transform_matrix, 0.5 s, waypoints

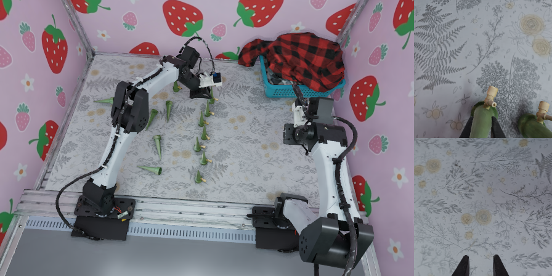R 248 -315 169, 52 5 -85, 4 -100 -3, 22. L 483 -29 60, 7 -64 -77, -100 -4 -6, 16. Camera -186 -38 876, 49 1 -87, 6 -100 2
right matrix: 0.854 0.040 0.519 0.248 0.016 -0.999 0.050 -0.315 0.520 -0.035 -0.853 0.169; gripper: 0.022
left matrix: -0.008 -0.997 0.073 0.483 -0.768 -0.040 -0.639 -0.029 0.641 -0.061 -0.765 0.060; gripper: 0.016

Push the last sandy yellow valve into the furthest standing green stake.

right matrix: 0.828 -0.006 0.561 0.259 -0.005 -1.000 -0.002 -0.327 0.561 -0.001 -0.828 0.160; gripper: 0.023
left matrix: 0.009 -0.995 0.097 0.493 -0.796 -0.066 -0.602 -0.023 0.605 -0.072 -0.793 0.040; gripper: 0.000
